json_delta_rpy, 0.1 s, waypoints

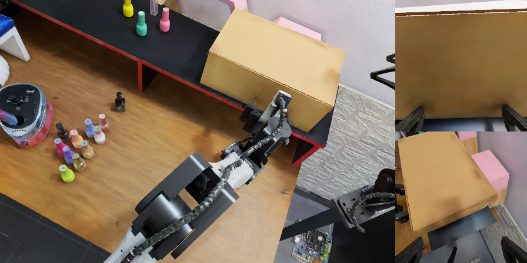R 262 -405 393, 68 30 -67, 39 -92 -2, 92. L 314 -193 210, 70 -69 -21, -70 -71 -1, 93. Camera 17 247 815, 41 -31 -86, -35 -92 17

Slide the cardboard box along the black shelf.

{"right": {"position": {"x": -0.1, "y": -0.1, "z": -0.1}, "rotation": {"roll": -0.4, "pitch": 0.6, "yaw": -0.3}, "grip": 1.00}, "left": {"position": {"x": 2.3, "y": 12.3, "z": -0.1}, "rotation": {"roll": 0.7, "pitch": 0.5, "yaw": 0.9}}}
